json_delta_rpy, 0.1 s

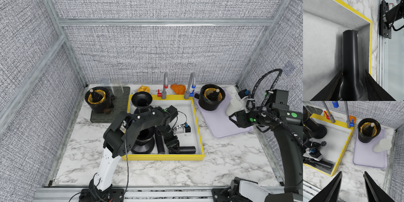R 280 -307 259, 60 23 -77, 34 -94 -1, 50. L 220 -57 51, -42 -50 -76, -86 -4 51, 50. Camera -132 76 862, 64 0 -77, 0 -100 0

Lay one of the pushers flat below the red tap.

{"right": {"grip": 0.54}, "left": {"position": {"x": 0.0, "y": 0.4, "z": 0.1}, "rotation": {"roll": -0.2, "pitch": 0.2, "yaw": 0.0}, "grip": 0.50}}
